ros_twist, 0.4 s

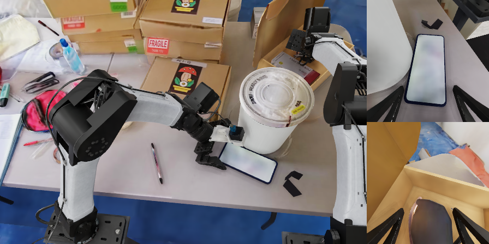R 679 -337 41, 70 -28 -65, -39 -92 -1, 93. L 243 -56 19, -21 -69 -70, -96 29 0, 94. Camera -75 0 718, 51 10 -86, 10 -99 -6

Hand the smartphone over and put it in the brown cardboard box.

right_twist: {linear: {x: -0.001, y: 0.000, z: -0.001}, angular: {x: 0.01, y: -0.01, z: 0.00}}
right_gripper: {position: 0.095}
left_twist: {linear: {x: 0.000, y: -0.001, z: 0.000}, angular: {x: 0.00, y: 0.00, z: -0.01}}
left_gripper: {position: 0.094}
